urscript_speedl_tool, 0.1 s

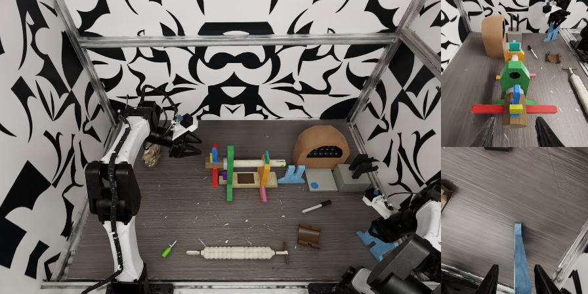R 489 776 296, -9 97 21, 92 0 40, 38. L -76 645 528, 91 43 1, 1 0 -100, 43. Camera 882, 0 78 63, 100 0 0

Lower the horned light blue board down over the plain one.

speedl(in_tool([0.000, 0.000, 0.000, 0.00, 0.00, 0.00]), a=5) # right
rq_move(150) # right
speedl(in_tool([0.000, 0.000, 0.000, 0.00, 0.00, 0.00]), a=5) # left
rq_move(132) # left
